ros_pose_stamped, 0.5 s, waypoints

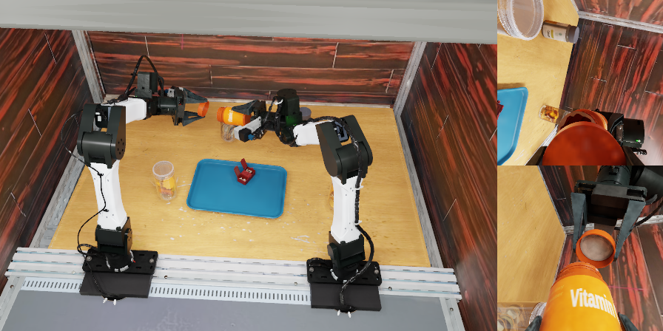R 408 10 220, 34 92 -19, 22 12 97, 54. L 441 121 223, 28 -93 -25, 23 -18 96, 53. Camera -606 -72 1093, 68 3 -73, 5 -100 1
right_pose: {position: {x: 0.4082, y: 0.0103, z: 0.2196}, orientation: {x: 0.198, y: 0.745, z: 0.634, w: 0.058}}
right_gripper: {position: 0.0542}
left_pose: {position: {x: 0.4413, y: 0.1214, z: 0.2229}, orientation: {x: 0.768, y: 0.181, z: 0.037, w: 0.613}}
left_gripper: {position: 0.0525}

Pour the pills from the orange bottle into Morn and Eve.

right_pose: {position: {x: 0.4131, y: 0.0326, z: 0.2276}, orientation: {x: 0.190, y: 0.744, z: 0.639, w: 0.051}}
right_gripper: {position: 0.0430}
left_pose: {position: {x: 0.4441, y: 0.1202, z: 0.2279}, orientation: {x: 0.765, y: 0.175, z: 0.045, w: 0.618}}
left_gripper: {position: 0.0423}
